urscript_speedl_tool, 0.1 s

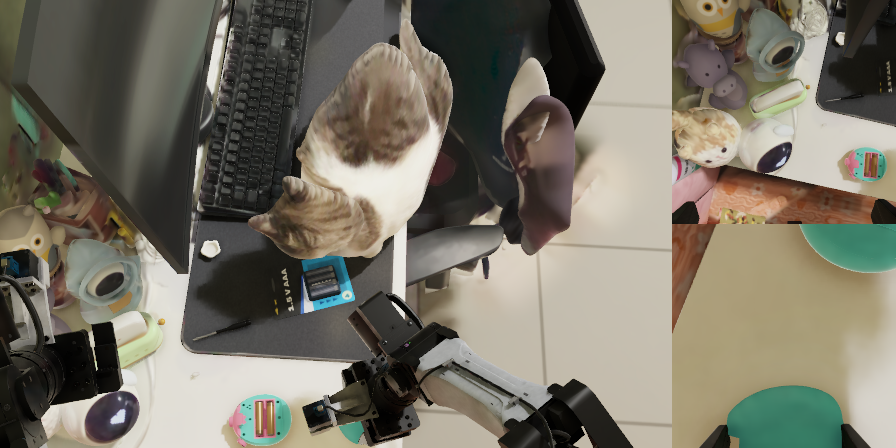R 31 1086 234, -38 92 -14, -34 1 94, 60. L -286 794 237, -7 88 47, 99 -2 17, 95. Camera 1101, 0 90 44, 100 0 0

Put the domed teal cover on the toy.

speedl(in_tool([0.051, -0.016, -0.119, 0.06, -0.03, 0.06]), a=5) # right
rq_move(114) # right
speedl(in_tool([0.000, 0.000, 0.000, 0.00, 0.00, 0.00]), a=5) # left
rq_move(0) # left
